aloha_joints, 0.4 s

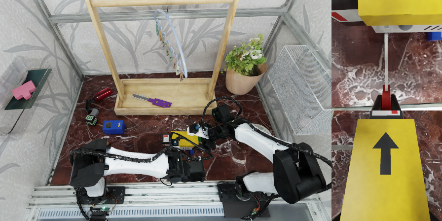R joints 20 75 38 -31 -41 -61, 210 -115 91, 5 71 -71, 100 -5 3, 73. L joints -85 101 71 -57 -25 -81, 98 -13 78, 41 0 -91, -5 -100 -2, 7. Camera -145 2 867, 56 1 -83, -2 -100 -3
[-1.476, 1.763, 1.235, -0.992, -0.435, -1.422, 0.08, 0.341, 1.301, 0.661, -0.548, -0.711, -1.056, 0.79]

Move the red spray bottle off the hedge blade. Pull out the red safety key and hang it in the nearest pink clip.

[-1.477, 1.754, 1.240, -1.001, -0.424, -1.429, 0.00, 0.341, 1.299, 0.659, -0.546, -0.709, -1.047, 0.34]
